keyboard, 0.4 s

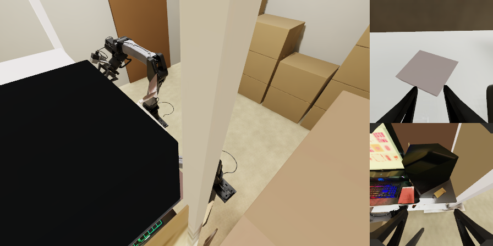R -460 499 837, -64 54 -54, -63 2 77, 92. L -360 1129 442, -67 49 -56, -65 -1 76, 51. Camera 1162, 0 71 70, 100 0 0

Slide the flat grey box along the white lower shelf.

L> a29 f1 s20 q1 x1
